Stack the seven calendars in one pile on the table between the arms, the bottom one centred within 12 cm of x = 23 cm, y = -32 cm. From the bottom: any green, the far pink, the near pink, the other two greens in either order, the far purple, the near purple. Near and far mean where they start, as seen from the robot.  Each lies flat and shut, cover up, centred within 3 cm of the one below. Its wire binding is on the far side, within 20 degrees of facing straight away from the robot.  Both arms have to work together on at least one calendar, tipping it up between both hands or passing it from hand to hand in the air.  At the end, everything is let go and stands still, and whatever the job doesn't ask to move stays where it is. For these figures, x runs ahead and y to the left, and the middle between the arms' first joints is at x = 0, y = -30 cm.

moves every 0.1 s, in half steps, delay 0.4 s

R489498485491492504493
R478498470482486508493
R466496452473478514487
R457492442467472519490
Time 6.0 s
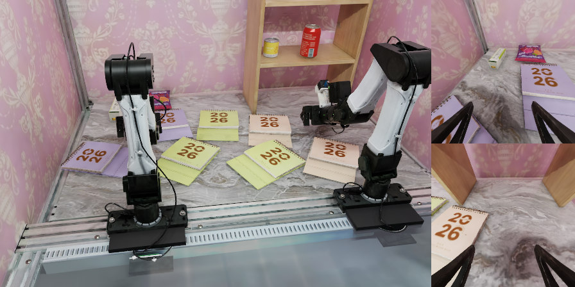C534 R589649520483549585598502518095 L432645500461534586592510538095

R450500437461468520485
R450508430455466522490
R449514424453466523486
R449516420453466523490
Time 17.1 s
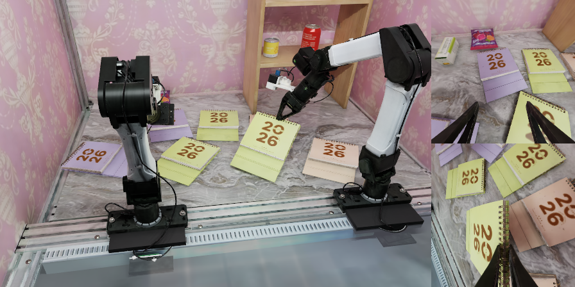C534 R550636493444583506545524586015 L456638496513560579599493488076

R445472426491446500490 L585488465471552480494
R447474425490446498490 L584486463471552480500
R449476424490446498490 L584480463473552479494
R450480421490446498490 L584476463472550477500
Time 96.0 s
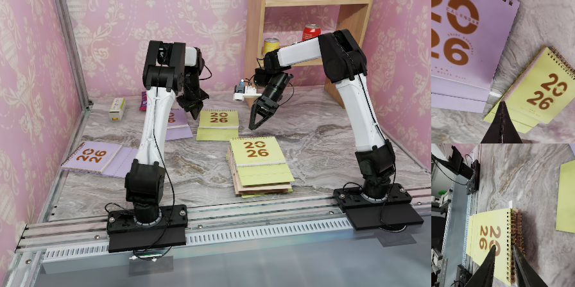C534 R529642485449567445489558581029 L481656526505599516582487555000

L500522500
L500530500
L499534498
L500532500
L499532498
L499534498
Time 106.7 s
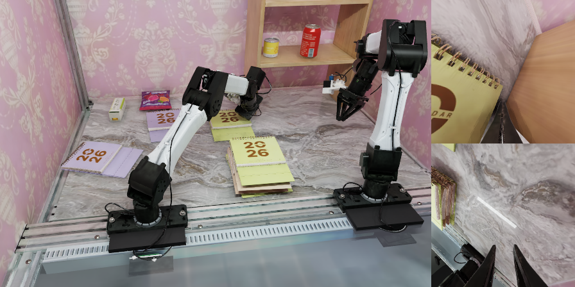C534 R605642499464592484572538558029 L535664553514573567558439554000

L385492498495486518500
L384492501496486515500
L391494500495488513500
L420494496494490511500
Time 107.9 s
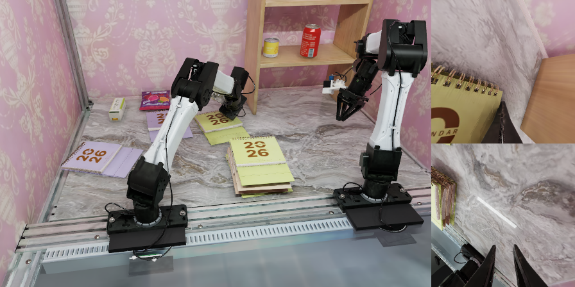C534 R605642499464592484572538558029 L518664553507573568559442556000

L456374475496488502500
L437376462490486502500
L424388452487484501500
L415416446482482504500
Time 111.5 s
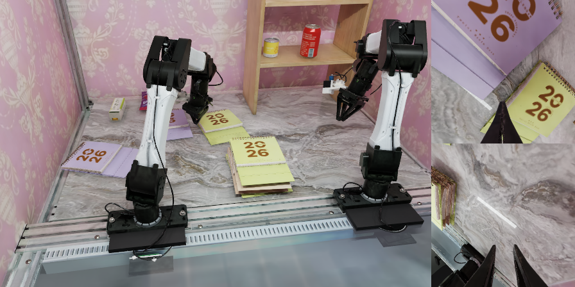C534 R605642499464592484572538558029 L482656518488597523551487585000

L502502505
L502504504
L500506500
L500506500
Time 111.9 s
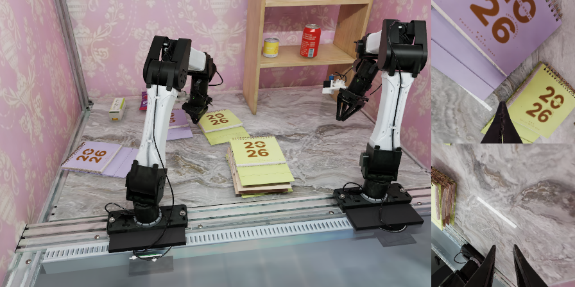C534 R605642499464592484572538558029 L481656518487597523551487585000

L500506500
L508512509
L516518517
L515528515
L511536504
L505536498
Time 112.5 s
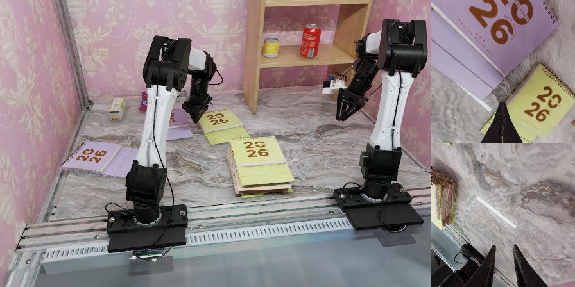C534 R605642499464592484572538558029 L482655519487596524551486585000

L505532498
L504534494
L502538490
L502540490
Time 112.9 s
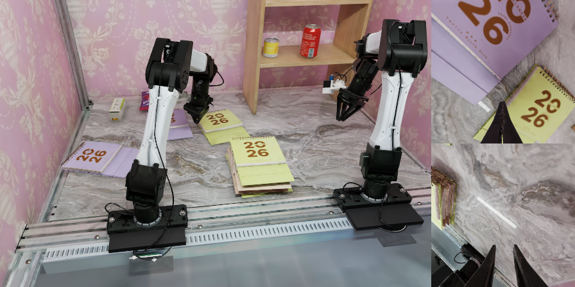C534 R605642499464592484572538558029 L482658521487596524550485585000

L502538490
L502532490
L502524490
L502520490
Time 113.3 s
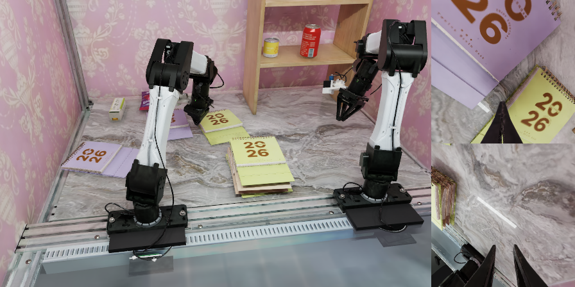C534 R605642499464592484572538558029 L483660522488596525550485585000

L504520489
L502518490
L501514493
L503506497
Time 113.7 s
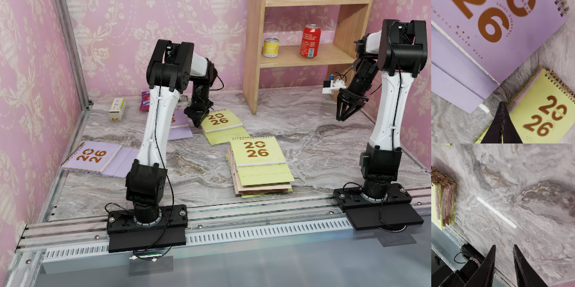C534 R605642499464592484572538558029 L483662522488596525550484585000

hold
hold
hold
hold
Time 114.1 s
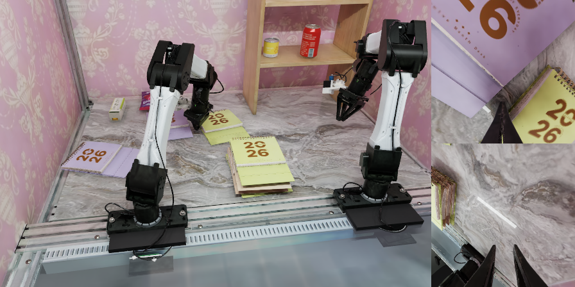C534 R605642499464592484572538558029 L482664521487596523550486586000

hold
L518498501499502494500
L538498501501504487500
L558498503500504485500
L571498504500504485500
L579498507499502487500
L585496504500502489500
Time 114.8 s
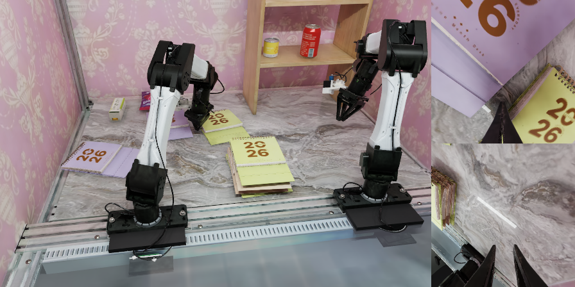C534 R605642499464592484572538558029 L483664521487597523550486585000

L584496502498500490500
L579496500497498493500
L567498499497498493500
L557498497498498495500
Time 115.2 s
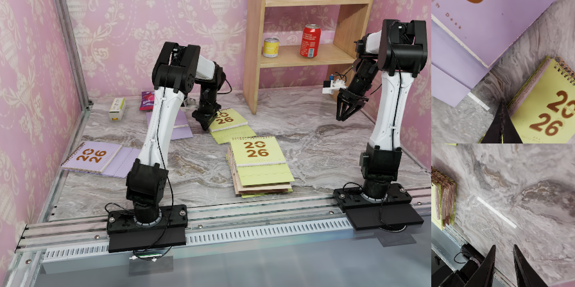C534 R605642499464592484572538558029 L492665521491597524551484584000

L537496495496498495500
L521496497496498495500
L494480496498498495500
L475464493
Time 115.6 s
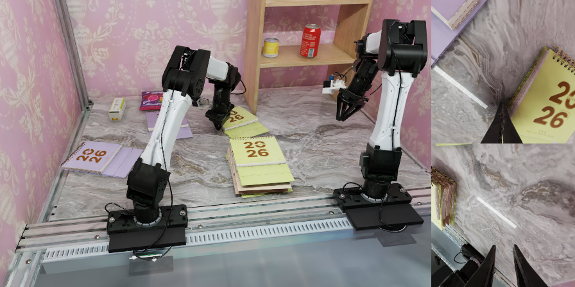C534 R605642499464592484572538558029 L503665522492597525552483584000

L477442493
L483420492
L489410496
L501404502503502492500
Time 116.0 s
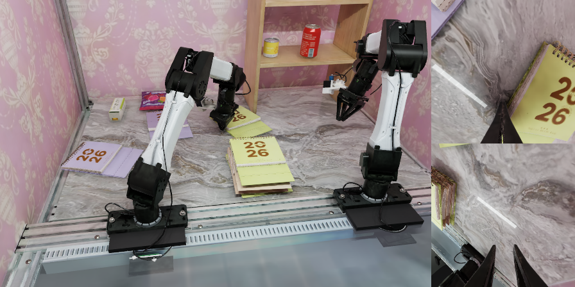C534 R605642499464592484572538558029 L506665522492597524551483584000

L501412513508514492500
L498426521509524492500
L494442531516538491500
L493450544519546489500
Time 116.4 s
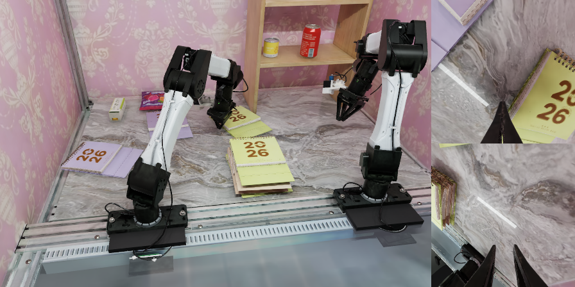C534 R605642499464592484572538558029 L503662520491597521550486585000

L496454554526554489500
L500456559527558488500
L505458561529560487500
L507456565531562486500
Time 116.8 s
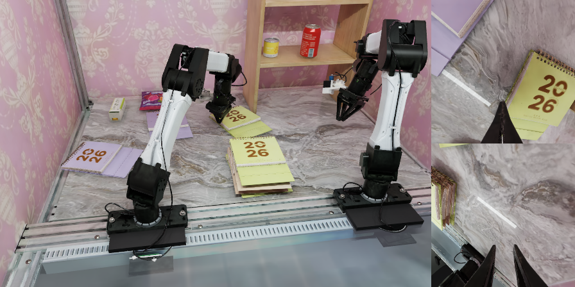C534 R605642499464592484572538558029 L503657523494597524558484580000

L509452566534562487500
L509454566534564487500
L508458564532564488500
L508464564532564488500
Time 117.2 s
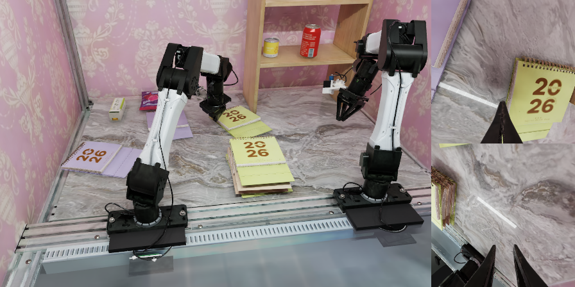C534 R605642499464592484572538558029 L500659529503595530575478563000

L508470564530564489500
L510478568532564488500
L511484565530564489500
L512484558528560490500
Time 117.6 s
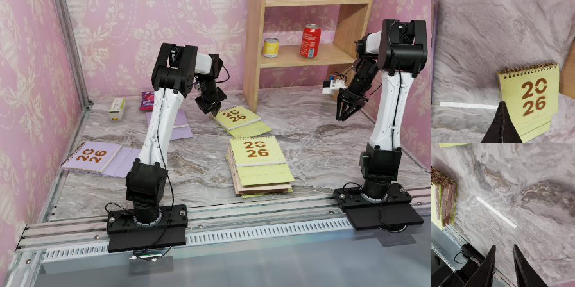C534 R605642499464592484572538558029 L499657536516591537587469539000

L514480546525550491500
L515474539524544490500
L514474533520538491500
L512476532520536491500
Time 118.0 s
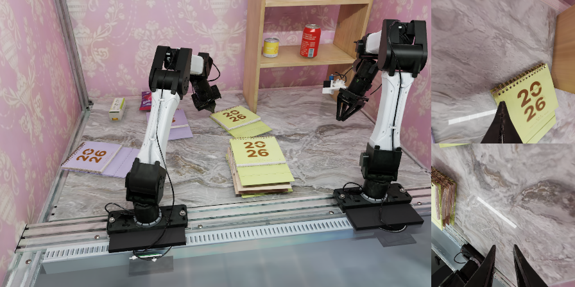C534 R605642499464592484572538558029 L497658544529587540592464512000

L508480527516530491500
L505484522514530492500
L503484523514528492500
L505482522512526493500
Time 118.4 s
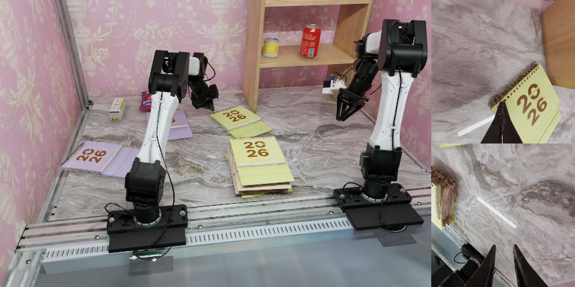C534 R605642499464592484572538558029 L498658550537584540592462493000

L506482515509520492500
L507480510508516492500
L506482504506512493500
L507480506506510493500
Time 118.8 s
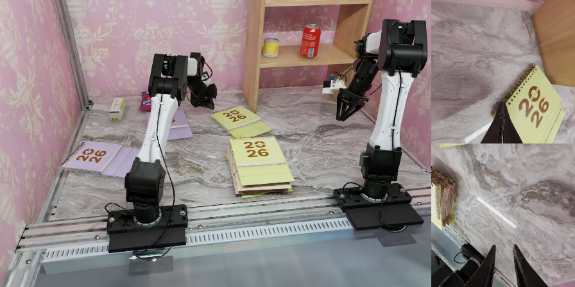C534 R605642499464592484572538558029 L498658553542581540591462482000

L505480507508508492500
L506480508508508492500
L504482509506506493500
L502482510507504495500
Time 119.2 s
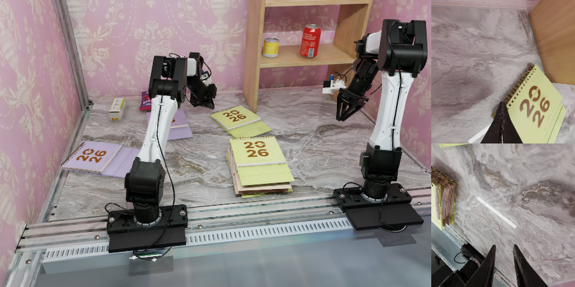C534 R605642499464592484572538558029 L498659553544581539590462478000

L503488507505504496500
hold
hold
hold
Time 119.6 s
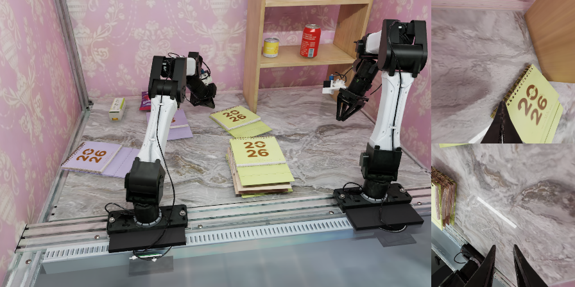C534 R605642499464592484572538558029 L498657554547579538588460475000

hold
hold
L495516504
L493526505
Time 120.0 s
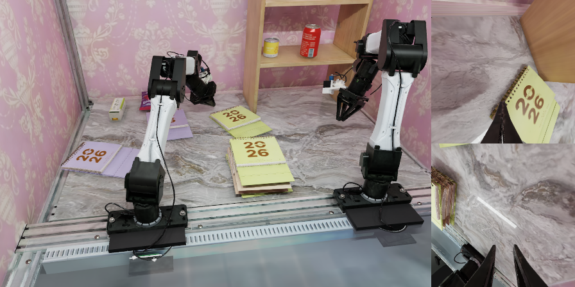C534 R605642499464592484572538558029 L499656554549578538587459473000

L492532506501498502500
L492530506
L493528503
L494530501
L492532497
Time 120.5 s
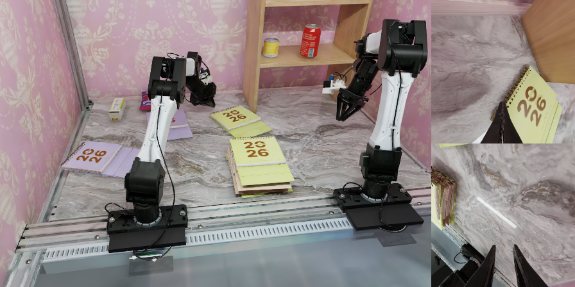C534 R605642499464592484572538558029 L498658555549578539587459473000

L493532494
L493532494
L494526496
L493520494
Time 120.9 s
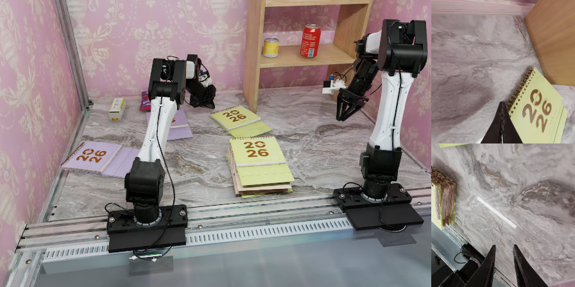C534 R605642499464592484572538558029 L498660556549577540587459473000

L493516494
L495514493
L495514493
L495514493
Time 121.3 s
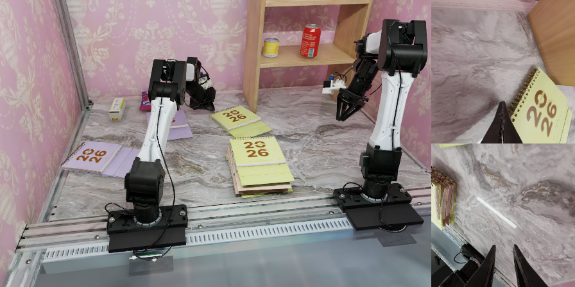C534 R605642499464592484572538558029 L498662556549577540587459473000

L495512493
L496508495
L497504497
hold
hold
